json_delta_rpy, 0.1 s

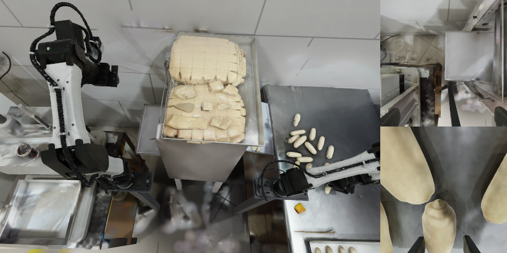R 60 -626 21, -2 1 -100, -40 -92 -1, 38. L 273 363 487, 45 2 -89, 1 -100 -2, 94. Camera -183 43 1047, 46 2 -89, 5 -100 0

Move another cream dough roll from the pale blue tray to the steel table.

{"right": {"position": {"x": 7.6, "y": 9.3, "z": 16.6}, "rotation": {"roll": 0.3, "pitch": -0.1, "yaw": 0.2}, "grip": 0.41}}
